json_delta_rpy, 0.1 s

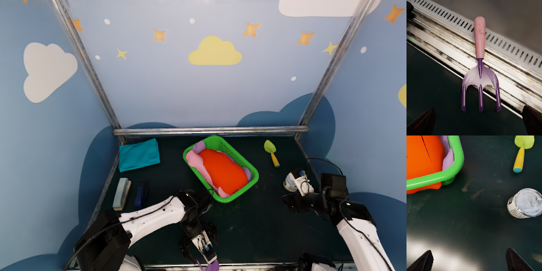R 245 -298 173, 59 22 -78, 34 -94 -2, 77. L 76 59 97, -50 -37 -79, -54 84 -5, 98. Camera -74 61 849, 70 -1 -71, -2 -100 -1

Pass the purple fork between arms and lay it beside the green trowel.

{"left": {"position": {"x": -0.8, "y": 0.2, "z": 0.1}, "grip": 1.00}}
